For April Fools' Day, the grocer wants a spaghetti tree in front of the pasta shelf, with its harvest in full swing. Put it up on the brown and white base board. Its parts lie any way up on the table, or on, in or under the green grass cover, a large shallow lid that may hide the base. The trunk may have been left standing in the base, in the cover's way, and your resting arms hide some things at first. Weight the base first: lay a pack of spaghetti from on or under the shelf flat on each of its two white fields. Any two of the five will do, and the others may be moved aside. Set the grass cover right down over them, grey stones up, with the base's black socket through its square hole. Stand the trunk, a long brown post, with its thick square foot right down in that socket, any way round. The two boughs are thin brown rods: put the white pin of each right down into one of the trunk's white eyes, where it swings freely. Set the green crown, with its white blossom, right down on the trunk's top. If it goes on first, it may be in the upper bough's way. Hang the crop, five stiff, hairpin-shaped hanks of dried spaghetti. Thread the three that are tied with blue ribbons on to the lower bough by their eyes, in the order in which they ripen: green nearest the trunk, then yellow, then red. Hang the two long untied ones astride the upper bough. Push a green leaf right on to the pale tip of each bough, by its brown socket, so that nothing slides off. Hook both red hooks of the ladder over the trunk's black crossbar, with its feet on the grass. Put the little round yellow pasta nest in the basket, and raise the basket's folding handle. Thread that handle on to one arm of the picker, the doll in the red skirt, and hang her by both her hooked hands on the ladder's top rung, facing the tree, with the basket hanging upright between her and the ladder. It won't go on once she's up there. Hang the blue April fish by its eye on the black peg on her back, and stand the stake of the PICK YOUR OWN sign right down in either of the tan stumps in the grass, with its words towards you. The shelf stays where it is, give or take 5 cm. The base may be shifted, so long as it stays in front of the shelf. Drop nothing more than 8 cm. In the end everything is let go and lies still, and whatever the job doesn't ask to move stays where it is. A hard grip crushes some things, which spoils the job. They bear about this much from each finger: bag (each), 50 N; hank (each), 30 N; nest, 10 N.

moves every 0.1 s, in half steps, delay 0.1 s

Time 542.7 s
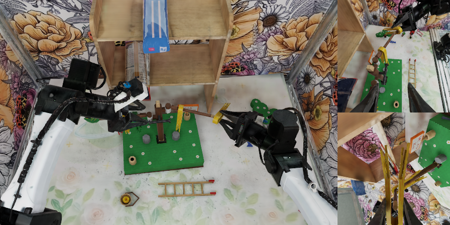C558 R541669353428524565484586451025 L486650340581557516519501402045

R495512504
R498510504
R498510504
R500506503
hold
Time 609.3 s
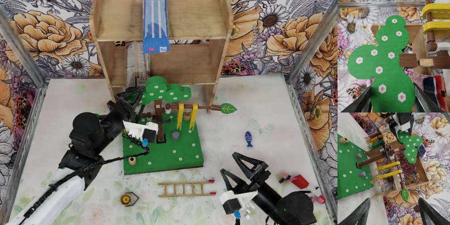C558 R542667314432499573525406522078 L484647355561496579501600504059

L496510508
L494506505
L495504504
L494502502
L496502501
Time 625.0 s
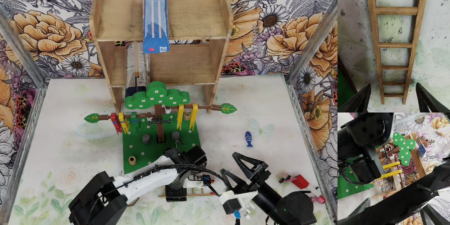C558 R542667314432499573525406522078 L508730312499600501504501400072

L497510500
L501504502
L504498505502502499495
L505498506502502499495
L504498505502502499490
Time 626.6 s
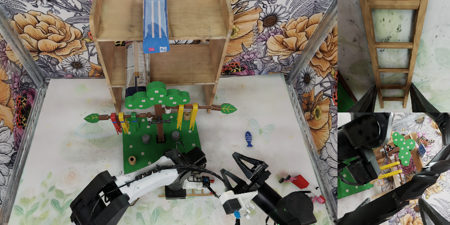C558 R542667314432499573525406522078 L508731311498600500503500400050

L499498498500498500492
L499498498500498500493
L499498498500498500495
L499498498500500500505
hold
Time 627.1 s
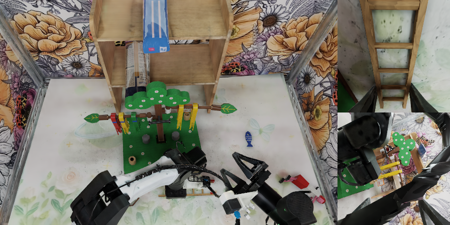C558 R542667314432499573525406522078 L508731311498600500503500400049

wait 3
L497476492496500501500
L495454486493502500500
L510428497498502487500
L526410508504504472500
L527420510508504471500
L517410502510504463500
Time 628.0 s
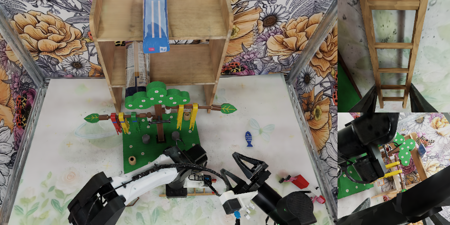C558 R542667314432499573525406522078 L509725311502600499502499400049

L501412494509504456500
L485410484507504450500
L484404482511504444500
L492402483511506442500
L496406481512508439500
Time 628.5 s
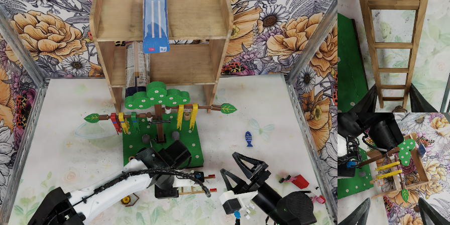C558 R542667314432499573525406522078 L505710307525597503502502400049

L497408482512508439500
L497410480512510439500
R492498493492494506500 L503406480512512439500
R485498486485486514500 L506402481512516436500
R478494481479480518500 L510402483510520437500
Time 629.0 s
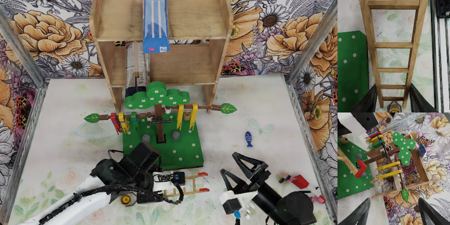C558 R542667314432500573526406524078 L499696302554584506503506400049

R475490476474476522500 L512402483512522439500
R471480474474472525500 L520400483512526439500
R469470476472472529500 L520400480512528439500
R468468474470470530500 L522398483513530438500
R467466472470468533500 L524396485514532439500
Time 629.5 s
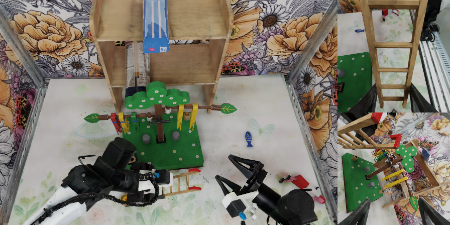C558 R537665310423500563533415540078 L499682299578563503497508400049

R466464471470466533500 L527398490514532442500
R466460471471466534500 L527400492511532444500
R464454469472466533500 L524408495512530449500
R467452470472468533500 L520414497511528454500
R468452467474468532500 L517432500511522464500
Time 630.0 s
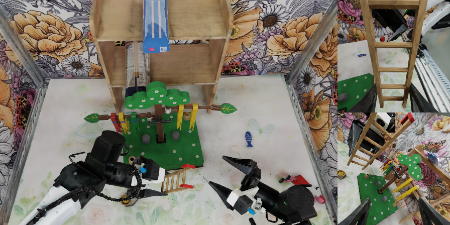C558 R532662306413497549538432562078 L502670299592540493487512402049

R469452468474468532500 L512446503510516473500
R469454468474468535500 L510454503509512478500
R472454469472468533500 L506462505508508484500
R472458469472468533500 L505466504508506487500
R474464469472468533500 L504468505509506488500
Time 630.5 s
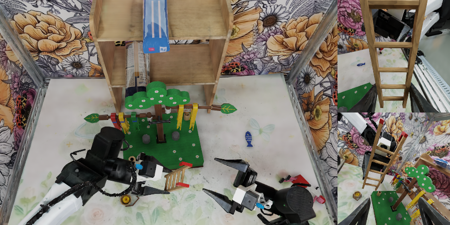C558 R526654301407486533536451579078 L503666298594531487482513403049

R475474474470468530500 L504468505509504488500
R476484478469472528500 L504468505509504488500
R484488482477480520500 L502474503507504490500
R485492484480482517500 L503482500505504494500
R488496487482486516500 L501490502
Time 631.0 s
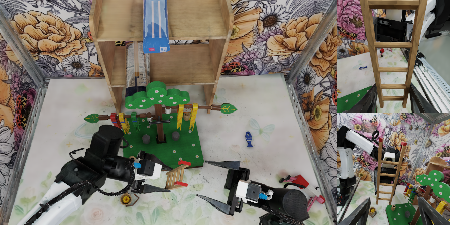C558 R521650297405476521527470591078 L504663299595528486481517403049

R488502491484488512500
R489512496485490506500
R492512499488494504500 L500506500
R490518497488494501500 L500504500
R490520497488494501500 L500504500
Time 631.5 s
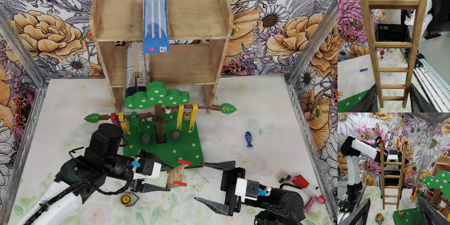C558 R519650296405473515522478595078 L504661299595526486480518404049

R494518499490498500500 L500504500
R497514500493498500500 L500504500
R498510501 L500504500
R500510503
R500512503
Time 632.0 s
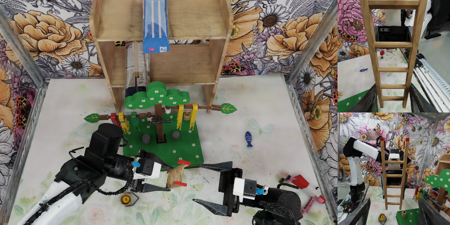C558 R518651295405473514519481596078 L504661299595526486480518404049

R500512503
R500508503
hold
hold
hold
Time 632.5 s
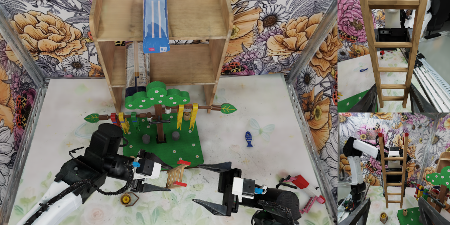C558 R518653296405473514519483597078 L504662299595526485480518404049

hold
R482494513499508498500
R464490525499516498500
R468490527499516498500
R466480525503514498500
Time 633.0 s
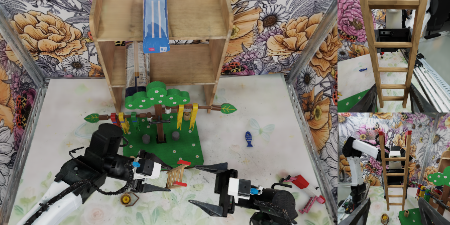C558 R515653295405474514519484597078 L504662299595526485480518404049

R470476520504510499500
R468468511506506501500
R470472507506504501500
R477476510506504501500
R480478510507504500500
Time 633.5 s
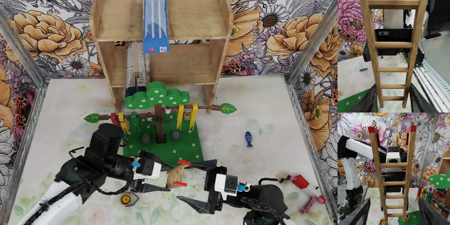C558 R508651297405475517521485597078 L504662299595527486480518404049

R484478509507504500500
R484478505507502502500
R484478502507500502500
R482478499506498501500
R486470498508498504500
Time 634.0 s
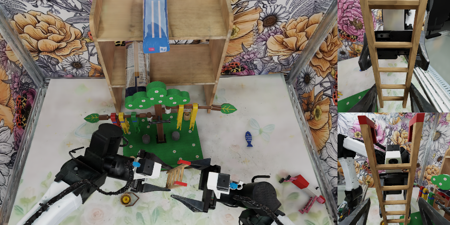C558 R505652298404476517521486597078 L504662299595527486481518404049

R492468499510500503500
R496476501507500502500
R498478501507502502495
R498480501507500502495
R498480501507500502490
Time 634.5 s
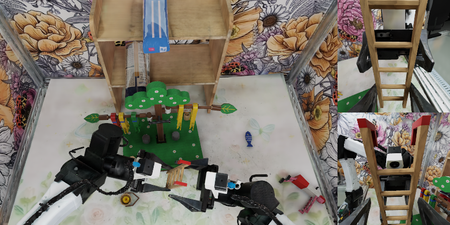C558 R504650297404475516520486597075 L504662299595527486481518404049

R498482501507500502490
R500490500506500501490
R500496500503500500490
R500500500502500499491
R500500500500500500495
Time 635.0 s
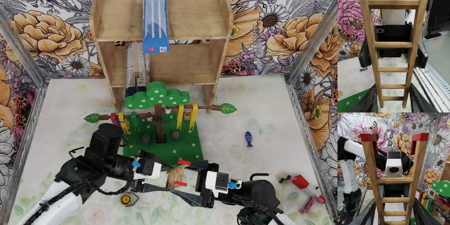C558 R504648297405474516521483596057 L504662299595527486481518404049

hold
hold
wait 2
R500500500500500500495
R500502500500500500495
R500500500500500500491
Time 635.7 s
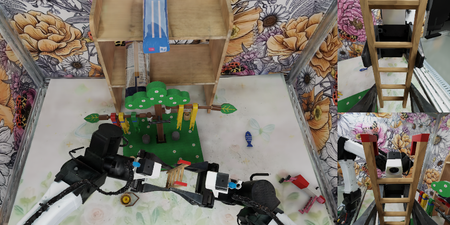C558 R504648297405474516521483596051 L504662299595527486481518404049

R500500500500500500493
R500500500500500500495
R500500500500500500495
R500500500500500500505
hold
